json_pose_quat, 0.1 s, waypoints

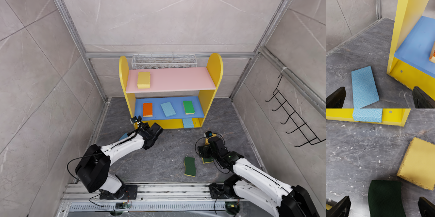R 236 -215 74, 63 11 -77, 18 -98 0, 91. L 317 230 164, 68 55 -48, 62 -78 -2, 90. Camera -120 61 888, 64 0 -77, 0 -100 0
{"right": {"position": [0.236, -0.215, 0.074], "rotation": [0.030, -0.937, -0.086, -0.338], "gripper": 0.091}, "left": {"position": [0.317, 0.230, 0.164], "rotation": [0.174, -0.814, -0.279, -0.480], "gripper": 0.090}}

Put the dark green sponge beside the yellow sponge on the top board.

{"right": {"position": [0.204, -0.228, 0.063], "rotation": [0.029, -0.954, -0.113, -0.274]}, "left": {"position": [0.294, 0.261, 0.066], "rotation": [0.250, -0.752, -0.388, -0.470], "gripper": 0.092}}
